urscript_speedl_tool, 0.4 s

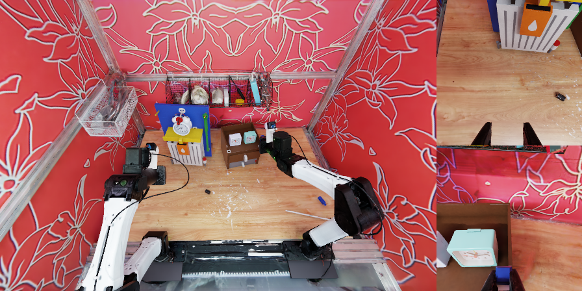R 217 636 606, -19 35 92, 98 1 20, 13. L -242 593 381, 0 76 65, 100 -1 1, 29. Camera 862, -1 75 66, 100 1 0

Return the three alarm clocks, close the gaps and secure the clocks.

speedl(in_tool([-0.027, 0.003, 0.006, -0.02, -0.03, 0.00]), a=5) # right
rq_move(255) # right
speedl(in_tool([0.000, 0.000, 0.000, 0.00, 0.00, 0.00]), a=5) # left
rq_move(174) # left
